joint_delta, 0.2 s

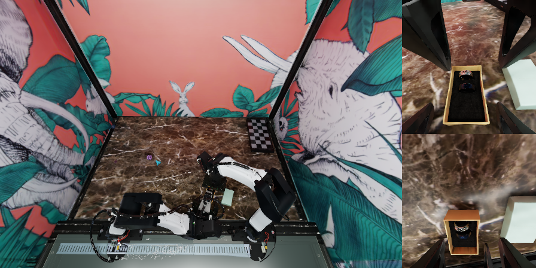R joints 43 91 59 -60 -1 61, 185 -126 57, -5 -1 -100, -29 -96 2, 62. L joints -91 119 56 6 -62 -52, 140 -96 26, 87 -28 -41, -32 -95 -2, 77. Camera -132 -54 874, 64 0 -77, 1 -100 1

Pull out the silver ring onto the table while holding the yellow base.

R512513519504497517501 L498499489513517497499
